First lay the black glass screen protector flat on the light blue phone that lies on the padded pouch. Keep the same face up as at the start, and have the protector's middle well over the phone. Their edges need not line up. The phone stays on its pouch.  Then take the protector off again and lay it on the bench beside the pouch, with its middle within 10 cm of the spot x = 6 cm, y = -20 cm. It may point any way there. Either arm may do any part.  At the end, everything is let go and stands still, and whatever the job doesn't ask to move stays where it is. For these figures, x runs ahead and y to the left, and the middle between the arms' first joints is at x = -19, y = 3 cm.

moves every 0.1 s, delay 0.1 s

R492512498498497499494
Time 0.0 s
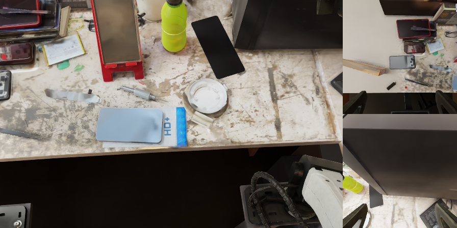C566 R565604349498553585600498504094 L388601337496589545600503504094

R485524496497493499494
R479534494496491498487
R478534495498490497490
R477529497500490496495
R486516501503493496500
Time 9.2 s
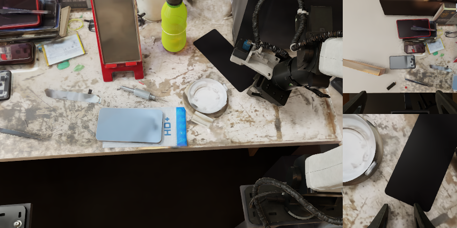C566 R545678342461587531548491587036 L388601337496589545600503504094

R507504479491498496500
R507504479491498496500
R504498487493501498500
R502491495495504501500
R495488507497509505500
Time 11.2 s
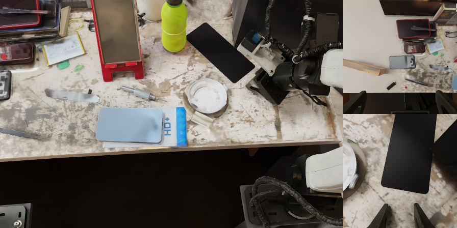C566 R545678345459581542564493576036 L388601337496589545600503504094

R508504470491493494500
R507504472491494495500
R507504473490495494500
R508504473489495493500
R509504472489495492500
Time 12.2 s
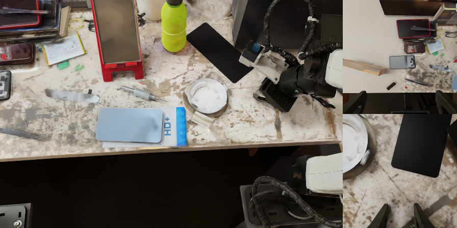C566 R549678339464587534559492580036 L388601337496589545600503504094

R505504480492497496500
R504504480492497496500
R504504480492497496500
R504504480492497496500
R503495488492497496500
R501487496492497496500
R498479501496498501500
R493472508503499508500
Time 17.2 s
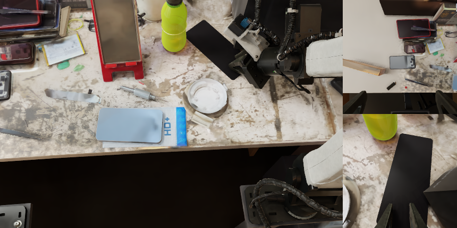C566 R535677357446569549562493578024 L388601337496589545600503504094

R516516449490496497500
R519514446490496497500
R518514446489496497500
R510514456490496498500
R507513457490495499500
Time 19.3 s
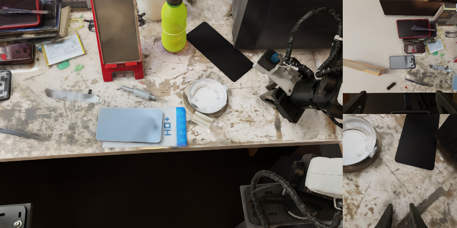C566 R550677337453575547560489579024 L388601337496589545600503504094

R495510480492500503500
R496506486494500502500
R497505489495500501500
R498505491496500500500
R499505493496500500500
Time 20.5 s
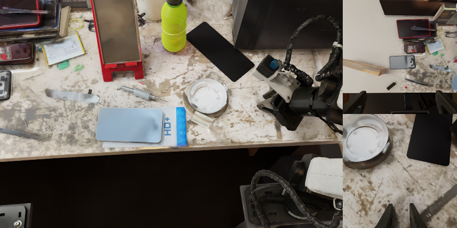C566 R548678331449575541560497580024 L388601337496589545600503504094

R496471530504507502500
R492468551510508502500
R490466563515508502500
R494470559515508502500
R492474562516507502500
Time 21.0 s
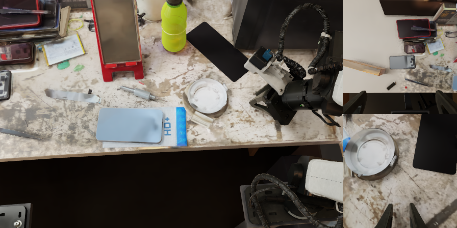C566 R543674334448576538562504578024 L388601337496589545600503504094

R491477563517506502500
R490477560517505502500
R491479558517505502500
R492480555517504501500
R491482553516503501500
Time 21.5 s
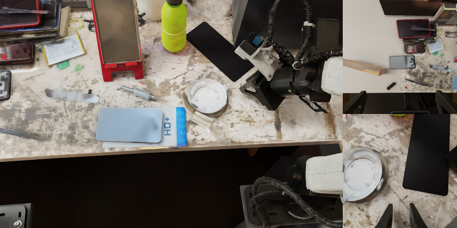C566 R538676342448575540564504577024 L388601337496589545600503504094

R492481551516502501500
R494479548516502501500
R495479544515502501500
R495481539513501501500
R494483536512501501500
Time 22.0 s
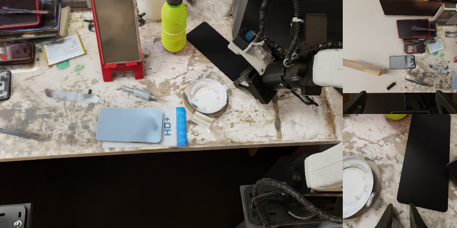C566 R536678346448576539563503577024 L388601337496589545600503504094

R494485535512500501500
R494487532511500501500
R496486531510501501500
R497486529510501501500
R497486528510502501500
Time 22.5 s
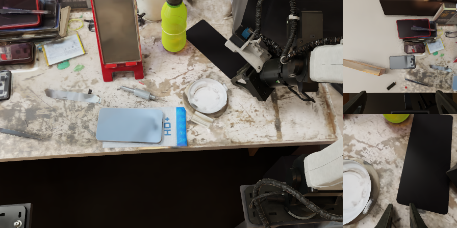C566 R535678348447575539562503578024 L388601337496589545600503504094

R497486528510502501500
R497486528510502501500
R499487526510502501500
R500487522509501501500
R499488517508501501500
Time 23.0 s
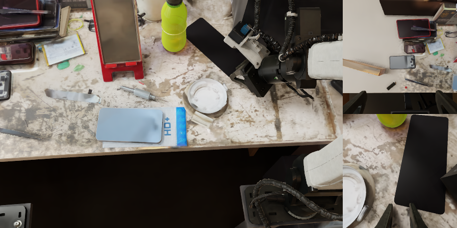C566 R535677351447574542563500578024 L388601337496589545600503504094

R499491512506500501500
R500495507504500501500
R500497503
R500498501
hold
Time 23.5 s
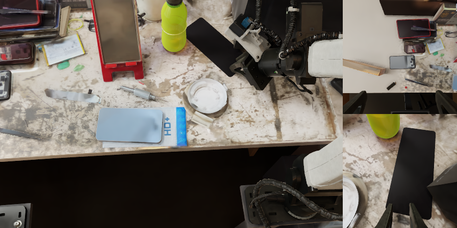C566 R535675355447571547564497577024 L388601337496589545600503504094

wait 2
R497500501500501500500
R495500503500502500500
R494501505
R495503506
R498507505
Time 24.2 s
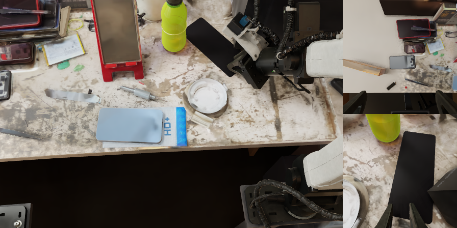C566 R533675356447570547564497577024 L388601337496589545600503504094

R500509504
R501509503
R501509501
R502510499
R503511497
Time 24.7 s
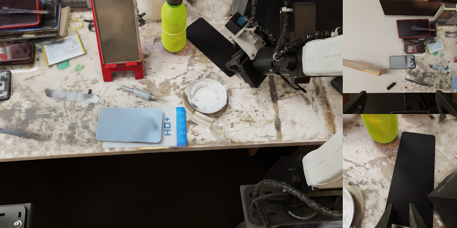C566 R532676357447570548564496576024 L388601337496589545600503504094

R504513495
R505516492498501499500
R507518487497501498500
R507520483496500498500
R507518484496500498500
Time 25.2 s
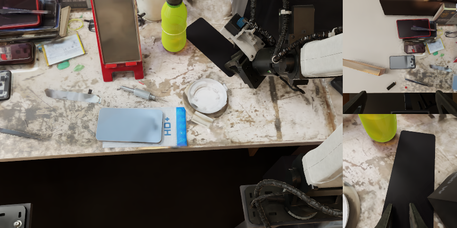C566 R532678358447569549564495576024 L388601337496589545600503504094

R508518482494501497500
R509519479492500496500
R510520476490500494500
R510520476490500494500
R510517476490500494500
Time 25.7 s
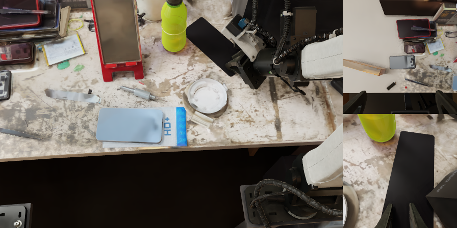C566 R533678358447568550564495576024 L388601337496589545600503504094

R511513478492501494500
R511513478492501494500
R510514479492501494500
R509515480492501495500
R509514481492501495500
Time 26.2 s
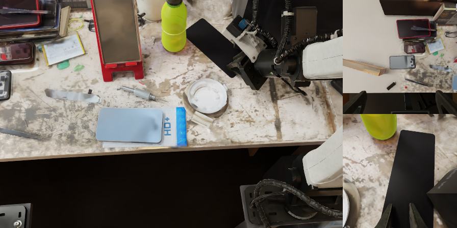C566 R533678357447569549564495576024 L388601337496589545600503504094

R509514481493501495500
R509514481493501495500
R508514482493501495500
R506513484493500496500
R504513486493500497500
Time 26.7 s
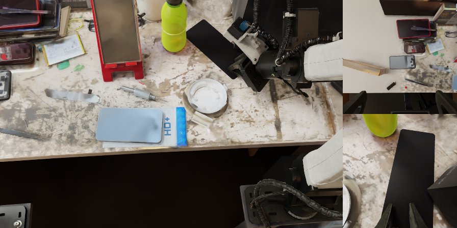C566 R535678356448570549564493577024 L388601337496589545600503504094

R504512487493500498500
R503512487493501498500
R503512487493501498500
R506515481490501496500
R510518474486501493500
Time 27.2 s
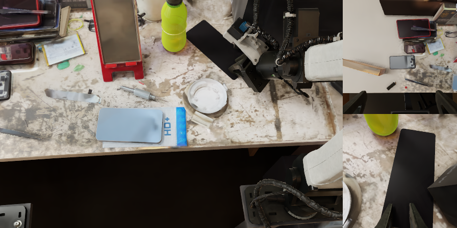C566 R535678355449571549564493577024 L388601337496589545600503504094

R512519470485501491500
R514519468484501490500
R515518467483501489500
R516518466482502488500
R517518466482502487500
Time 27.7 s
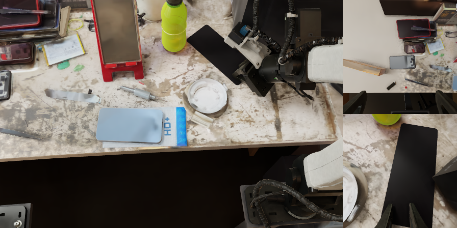C566 R537678351454577544563493577024 L388601337496589545600503504094

R518517465482502487500
R519516465482501486500
R519516465481501485500
R519515465481501485500
R519514465481501484500
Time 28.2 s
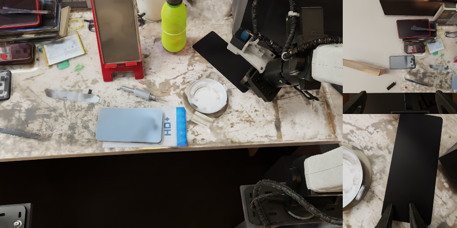C566 R542678345463585538564494577024 L388601337496589545600503504094

R519513464481501483500
R519513464481501483500
R518512464481500483500
R518511465482500484500
R515511468483500486500
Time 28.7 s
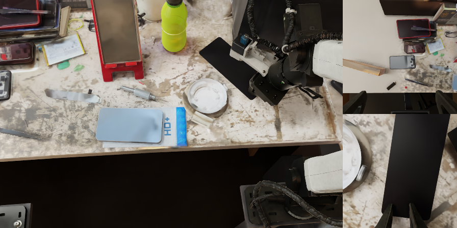C566 R546677340474592530564493577024 L388601337496589545600503504094

R514510469484500487500
R513510470485500488500
R513510470485501488500
R513509470485501489500
R511509472486501490500
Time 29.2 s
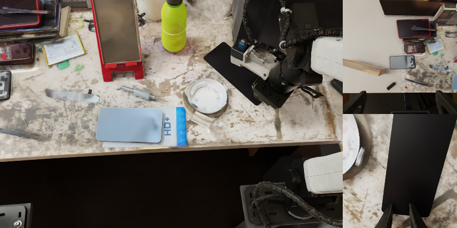C566 R549677336485596523562492578024 L388601337496589545600503504094

R507509475487500492500
R504508478488500493500
R503508479489500494500
R502508481489501496500
R502508482490502497500
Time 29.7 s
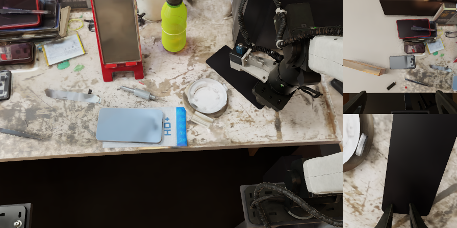C566 R550677334490598519560491579024 L388601337496589545600503504094

R502508483490502497500
R501508484491502498500
R501508484491502498500
R501508484491502498500
R501508484491502498500
R501498490491502498500
R500488496491502498500
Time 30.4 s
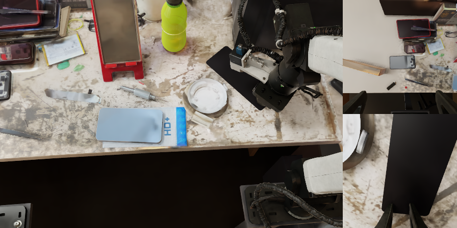C566 R551677334490598518560491579024 L388601337496589545600503504094

R501485499490507496536
R501482509492512495536
R501487512494515495540
R502493510494517495528
R500497507495513496517
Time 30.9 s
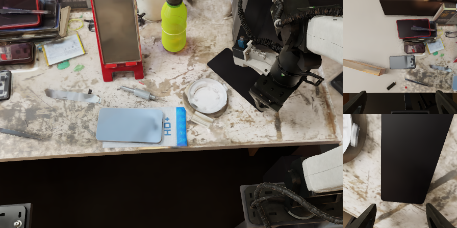C566 R553673333499600506567496574083 L388601337496589545600503504094

R498500507498509498500
R495502508500506500500
R495504509501505501500
R494507509501504501500
R494505509502503501500
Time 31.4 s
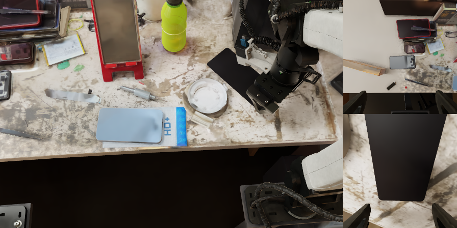C566 R554674332502600502571497570086 L388601337496589545600503504094

R494504510503503502500
R493502511504503502500
R493502511503503502500
R493503510503503502500
R493502511503503502500
R494502510503502502500
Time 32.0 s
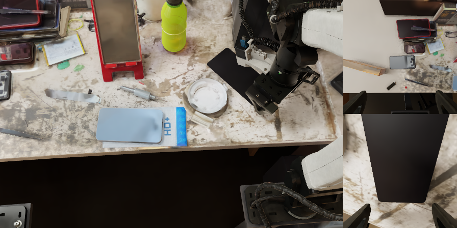C566 R554675332502600501572497569086 L388601337496589545600503504094

R495500508503501501500
R497499506
R498499504
R499499503
R499499502
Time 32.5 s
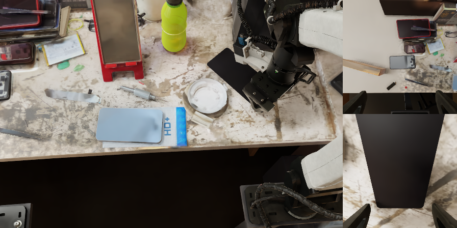C566 R553676334502600504573496568086 L388601337496589545600503504094

hold
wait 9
R500502499
R500504499
R500505499
R500505499
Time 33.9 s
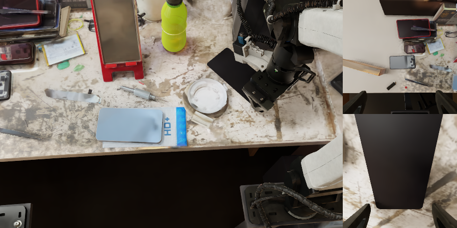C566 R553676334502600504573496568086 L388601337496589545600503504094

R500506499
R501507498
R501510497
R501512496
R501511495
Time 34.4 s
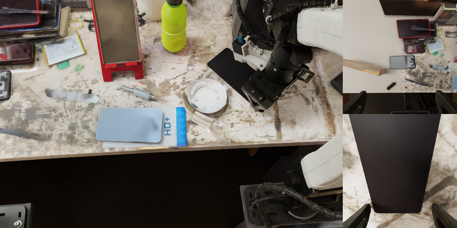C566 R553677336502600505573495568086 L388601337496589545600503504094

R501510493
R501508491
R502508491498500500479
R502508490497500500479
R502508490497500500488
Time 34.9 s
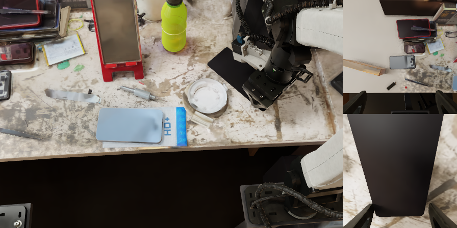C566 R552678336501600506573495568071 L388601337496589545600503504094

R503507491498500500494
R503507491498500500494
R502507491498500500494
R502508491498500500504
R502507491
R502507491
R502507491
R502508491
R503507491
R503507491
R502507491
R502502491
R502497491
R503493489498498500500
R502490487498495500500
R502481486498493500500
R502473485498490500500
R493465482497489500500
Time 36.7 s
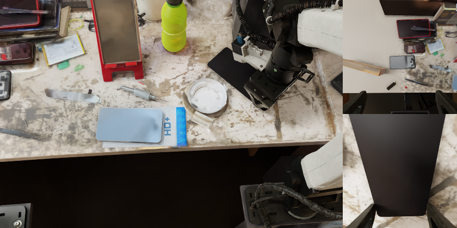C566 R553675335501600505571495570071 L388601337496589545600503504094

R485458482496489499500
R472463482497487500500
R467471480498486500500
R470480480498489499500
R469483482499490500500
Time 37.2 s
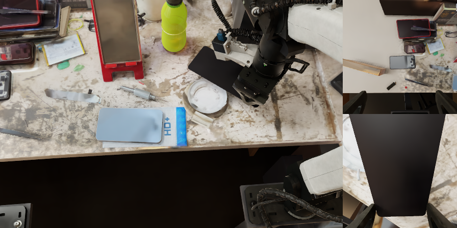C566 R541665331500600505555495584071 L388601337496589545600503504094

R466483487501490501500
R466483489501490501500
R465485489501490501500
R464488489500490501500
R466492488499491500500
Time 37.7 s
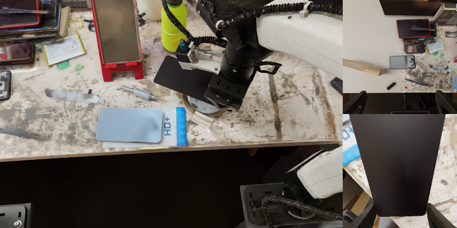C566 R525660329497600509538493592071 L388601337496589545600503504094

R465495488499490499500
R464495488499490500500
R464496489500490500500
R464500490500490500500
R463504489500489500500
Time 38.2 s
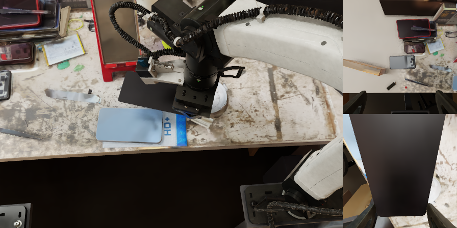C566 R510660325495600508522493597071 L388601337496589545600503504094

R465506491500490500500
R471511493500492500500
R478513497501495501500
R483514498501496501500
R487512499501497501500
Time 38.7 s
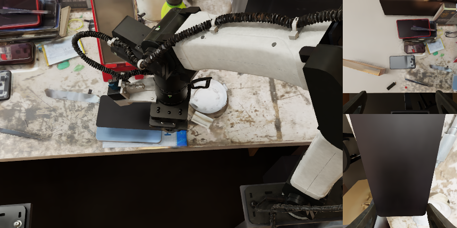C566 R500666320497600505508495600071 L388601337496589545600503504094

R493511499
R498510500500500500500
R502510499
R505513498
R506511497
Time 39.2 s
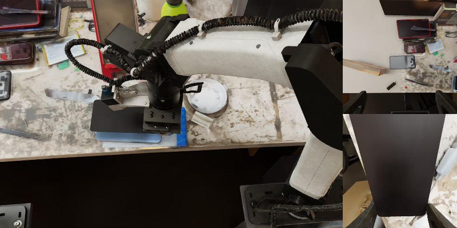C566 R497669320496600505506495600071 L388601337496589545600503504094

R505511498
R504511499499501498500
R504511498
R505510498
R505506498
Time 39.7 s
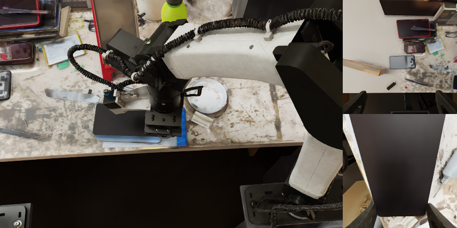C566 R497672320497600505506495600071 L388601337496589545600503504094

R505505498
R504504498
R504504498
R505504498
R504503498
R503502499
hold
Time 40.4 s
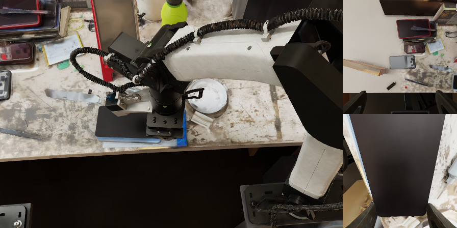C566 R498673319498600504507496600071 L388601337496589545600503504094

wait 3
R500501501
R500503501
R500503501500500500517
R500502500500500499517
R500502500500500499512
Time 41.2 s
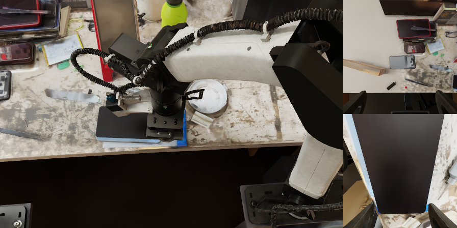C566 R498673319498600504507496600086 L388601337496589545600503504094

hold
hold
hold
R500494500
R500487500
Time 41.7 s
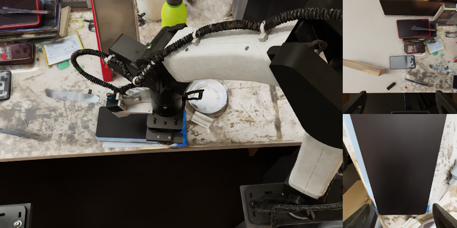C566 R498674319499600504507496600087 L388601337496589545600503504094

R502481500
R505475500
R505476500
R504478500
R502480500
R501482500
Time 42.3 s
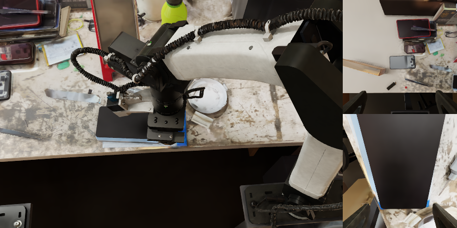C566 R499672318500600503507497600087 L388601337496589545600503504094

R501483501
R500485501
R501491501
R502498500
R502501500
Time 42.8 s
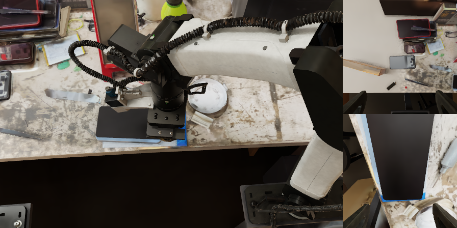C566 R499667319498600504507496600087 L388601337496589545600503504094

hold
hold
hold
hold
hold
R501507501500498500500
